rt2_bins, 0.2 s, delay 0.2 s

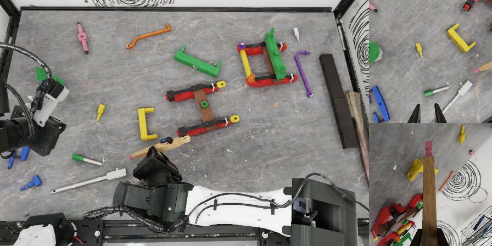R 195 66 122, 81 17 -56, 33 66 67, 15. L 234 276 215, 45 -27 -85, -52 -85 -1, 15. Camera -7 5 853, 36 -2 -93, -1 -100 2

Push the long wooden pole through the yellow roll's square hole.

0 129 128 128 128 129 128 255 128 128 128 128 128 128 214
